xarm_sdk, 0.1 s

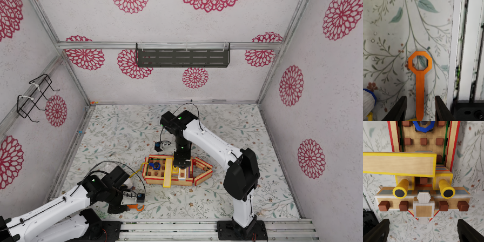R 253 -62 173, 0 0 -100, 100 -5 0, 91. L 93 178 47, 0 -26 -97, -100 0 0, 38. Camera -130 -65 890, 63 1 -77, 0 -100 -1
right.set_servo_cartesian([253.5, -61.8, 172.8, -179.9, -0.3, 87.0])
right.set_gripper_position(843)
left.set_servo_cartesian([92.8, 178.3, 47.0, -180.0, -15.1, -90.2])
left.set_gripper_position(351)

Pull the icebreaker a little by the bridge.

right.set_servo_cartesian([254.0, -61.5, 168.3, -180.1, -0.5, 86.8])
right.set_gripper_position(847)
left.set_servo_cartesian([92.7, 178.5, 46.9, -180.0, -15.2, -90.2])
left.set_gripper_position(355)
